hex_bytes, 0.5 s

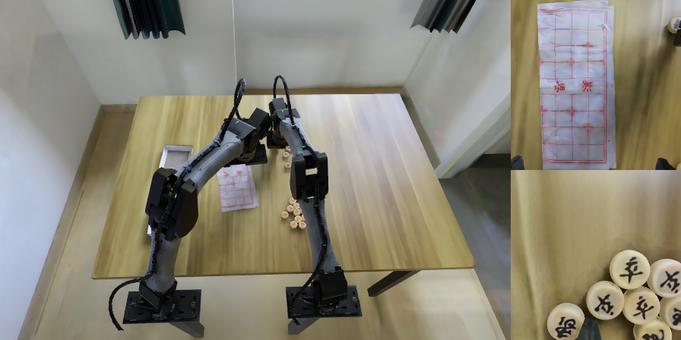R 107 918 736, 1 96 29, 100 -2 1, 0. L -25 776 566, -6 92 38, 99 0 13, 92. Camera 932, 1 83 56, 100 -2 0

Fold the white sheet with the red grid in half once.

7FC7FD8037F97F17FFFF4800800800800800800004
